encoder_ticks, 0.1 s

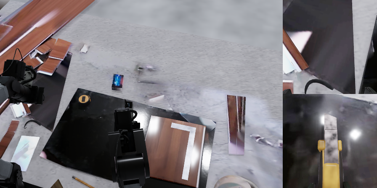R joints 25 100 41 12 8 9, 376 -81 27, 66 15 -73, 22 -98 0, 31. L joints 13 80 59 -42 -1 0, 327 312 139, 44 13 -89, 25 -97 -1, 82. Camera -194 -309 1035, 59 18 -79, 29 -96 0
2330,3188,2509,2183,2141,2151,31,2199,2960,2720,1576,2034,2043,82

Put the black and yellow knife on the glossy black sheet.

2328,3184,2508,2190,2153,2161,0,2199,2960,2720,1576,2034,2043,82
